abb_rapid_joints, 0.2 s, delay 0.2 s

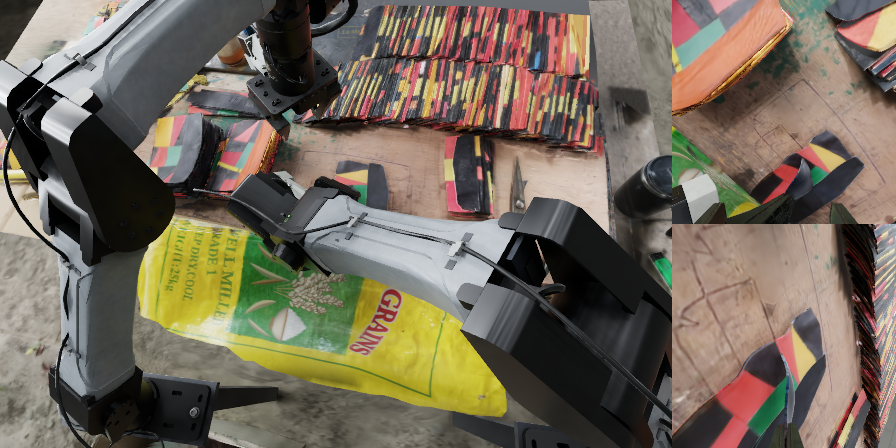R joints 62 132 95 -36 46 -13, 336 55 46, 73 -17 -66, 60 -31 74, 3. L joints -26 133 134 -90 -4 -71, 404 122 147, 3 5 -100, 70 -71 -2, 60. Camera 60 0 576, 40 11 -91, 12 -99 -7
T_ROB_R: MoveAbsJ [61.7,132.2,94.7,-36.1,46.4,-12.6], vmax, fine, tool0;
T_ROB_R: g_MoveTo 3.1;
T_ROB_L: MoveAbsJ [-26.5,133.2,133.9,-90.5,-3.7,-70.8], vmax, fine, tool0;
T_ROB_L: g_MoveTo 59.6;

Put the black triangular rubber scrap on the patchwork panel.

T_ROB_R: MoveAbsJ [62.4,133.2,96.3,-36.6,49.5,-15.5], vmax, fine, tool0;
T_ROB_R: g_MoveTo 0.0;
T_ROB_L: g_MoveTo 59.7;
